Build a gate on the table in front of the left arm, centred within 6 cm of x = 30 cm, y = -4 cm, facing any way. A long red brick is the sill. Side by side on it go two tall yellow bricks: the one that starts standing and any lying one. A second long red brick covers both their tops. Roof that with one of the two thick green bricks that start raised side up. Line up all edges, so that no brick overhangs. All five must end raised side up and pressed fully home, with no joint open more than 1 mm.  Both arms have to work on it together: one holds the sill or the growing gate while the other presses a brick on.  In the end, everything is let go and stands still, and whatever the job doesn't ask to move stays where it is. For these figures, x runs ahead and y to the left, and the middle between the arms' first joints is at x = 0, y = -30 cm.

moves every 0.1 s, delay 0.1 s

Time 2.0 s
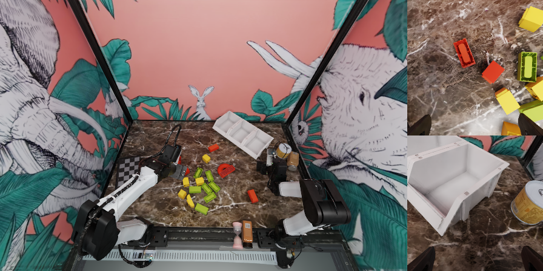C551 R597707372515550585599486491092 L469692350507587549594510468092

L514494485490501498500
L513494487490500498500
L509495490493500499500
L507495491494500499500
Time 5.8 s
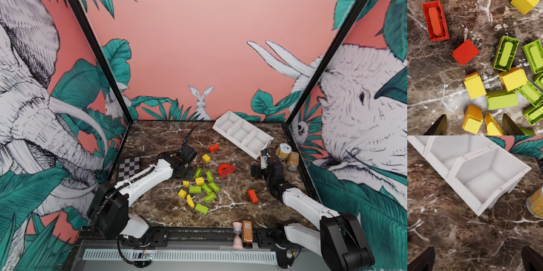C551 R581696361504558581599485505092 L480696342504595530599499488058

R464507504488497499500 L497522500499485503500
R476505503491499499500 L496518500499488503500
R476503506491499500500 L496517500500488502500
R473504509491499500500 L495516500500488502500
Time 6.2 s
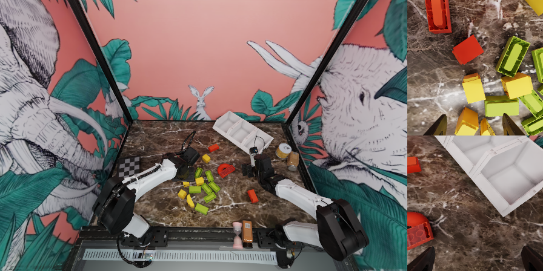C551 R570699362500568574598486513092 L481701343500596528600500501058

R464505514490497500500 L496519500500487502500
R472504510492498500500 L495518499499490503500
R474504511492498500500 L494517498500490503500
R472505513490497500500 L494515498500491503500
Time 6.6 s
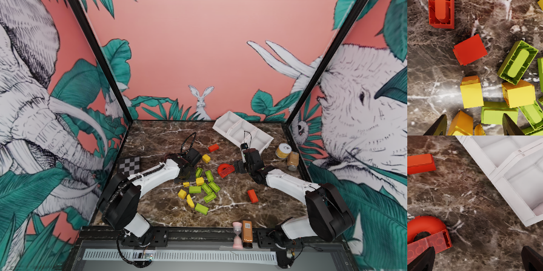C551 R560700367497573568597487519092 L482704343498596527599499510058

R464506517489495500500 L494516498500490503500
R472504511491496500500 L494514498500493503500
R473504509490496500500 L493513497500494503500
R472505511489495499500 L493511497500495503500
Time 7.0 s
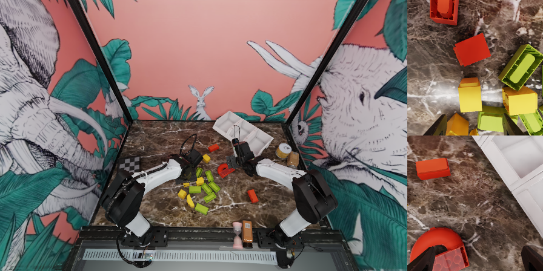C551 R551701373494578562596488525092 L483707343496596526598499518058

R469506515489495500500 L493511497499495504500
R467507516488494500500 L492511497499497504500
R467508515486494499500 L492509497500498504500
R474507511488494499500 L493506498501499504500
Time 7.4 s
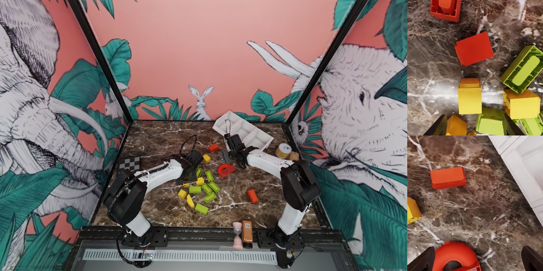C551 R541702381491583554595490530092 L483708343495597525598499522058

R474508511487494498500 L492506497500499504500
R475510511486493497500 L492506497500499504500
R473510517486493497500 L492506497500499504500
R477511513486493497500 L492506497500499504500
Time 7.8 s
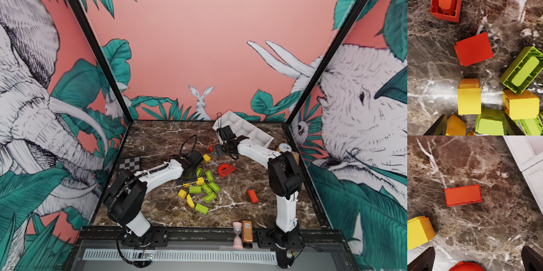C551 R532703390488588547593494535092 L483708343495597525597499522058

R487510502488494497500 L492506497500500504500
R492509499489494496500 L492506497500500504500
R494509499489495496500 L492506497500500504500
R494507502491496497500 L492506497500500504500
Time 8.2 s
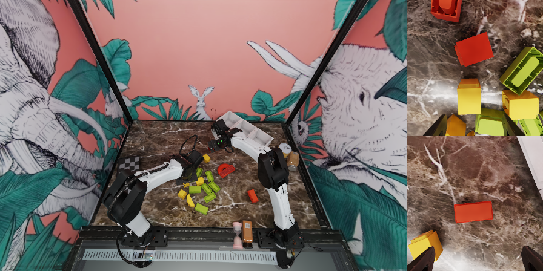C551 R526704396487591539592496540092 L483708343495597525597499523058

R496508501492496497500 L492506497500500504500
R499509498492496497500 L492506497500500504500
R499507498492497497500 L493505497500500503500
R500507498493497497500 L495504498
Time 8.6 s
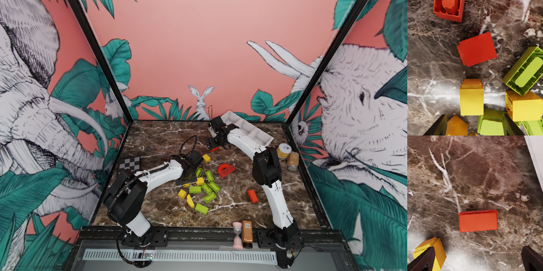C551 R523704399487593535590497542092 L482709343494596525597500523058

R502507498493498497500 L497502499
R503507498494498498500
R503507499494498498500
R504507498494498498500
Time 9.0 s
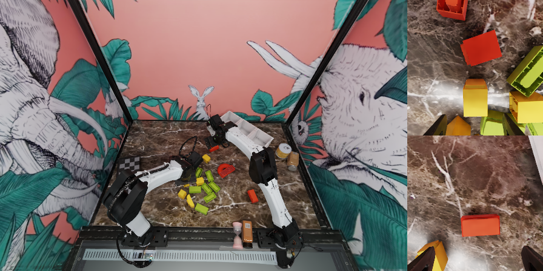C551 R522705401487594533590498544092 L481710343493596525597501523058

R504507499495498498500
R505507496495498498500
R505507495495499498500
R504506495496499498500
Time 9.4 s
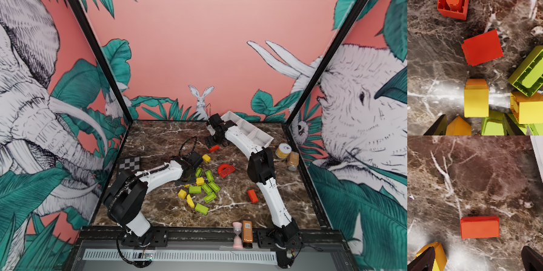C551 R522705401487594531589498545092 L481710342492596525597502523058

R504505496497499499500
R504505496497499499500
R504505496497499499500
R504505496497499499500
R504505496497499499500
R504505496497499499500
R504505497497500498500
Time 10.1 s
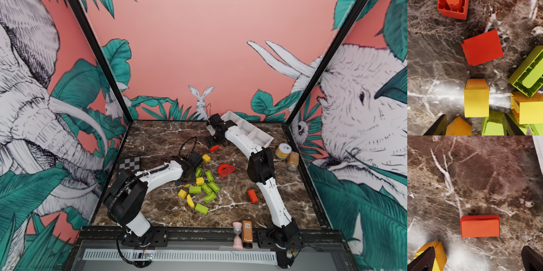C551 R522705401486594530589498545092 L481710342492596525597502523058

R503505497
R501504498
hold
hold
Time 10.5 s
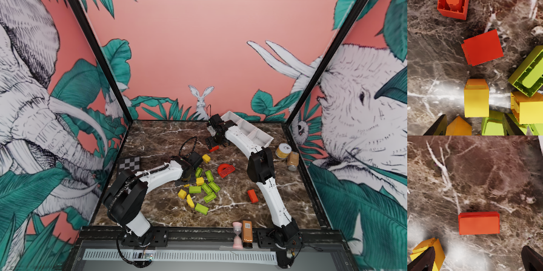C551 R523706400488595528589498545092 L481710342492596525597502523058

hold
hold
hold
hold
